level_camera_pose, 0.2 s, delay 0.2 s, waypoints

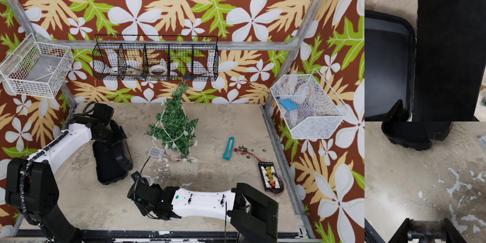R -143 795 281, -42 80 43, 75 3 66, 45. L -279 754 509, 16 92 35, 85 -32 43, 63. Camera 877, 0 77 64, 100 0 0
R464699320458580543575503566045 L430689377516592535585468543063

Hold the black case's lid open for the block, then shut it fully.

R457700319466580549582500558038 L431688379505594535587478545042
